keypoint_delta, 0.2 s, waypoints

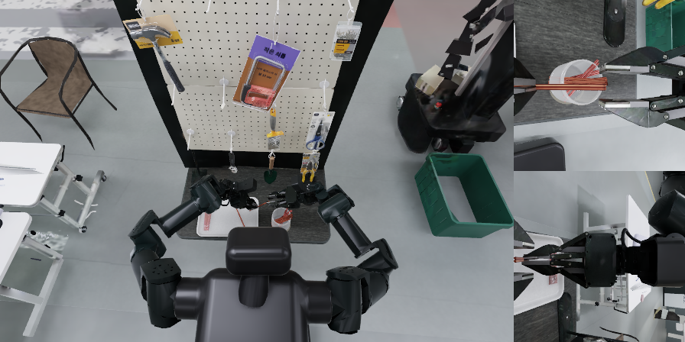R 39 1139 620, -92 38 5, 5 -1 100, 24. L -36 1197 623, 62 79 -3, -5 0 -100, 3. Camera 1394, -2 83 56, 100 2 0

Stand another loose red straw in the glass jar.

R492511500499499504499499495 L500500500500500505500500496
